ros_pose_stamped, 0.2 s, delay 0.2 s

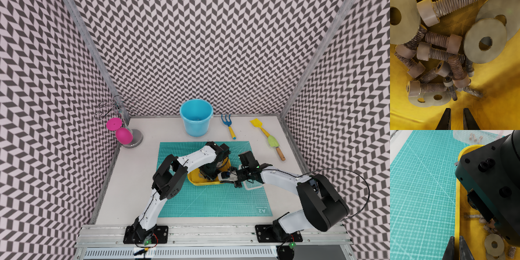R 225 -65 62, -2 79 -62, 98 14 15, 7. L 256 9 33, -11 9 -99, -69 -72 1, 15. Camera -87 66 882, 63 1 -78, -1 -100 -2
right_pose: {position: {x: 0.2249, y: -0.0646, z: 0.0618}, orientation: {x: -0.563, y: -0.700, z: -0.335, w: 0.284}}
right_gripper: {position: 0.0070}
left_pose: {position: {x: 0.2562, y: 0.0090, z: 0.0332}, orientation: {x: -0.925, y: 0.372, z: 0.069, w: 0.023}}
left_gripper: {position: 0.0148}

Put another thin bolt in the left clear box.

right_pose: {position: {x: 0.2251, y: -0.0644, z: 0.0618}, orientation: {x: -0.563, y: -0.700, z: -0.335, w: 0.283}}
right_gripper: {position: 0.0026}
left_pose: {position: {x: 0.2611, y: 0.0072, z: 0.0366}, orientation: {x: -0.925, y: 0.374, z: 0.063, w: 0.023}}
left_gripper: {position: 0.0150}
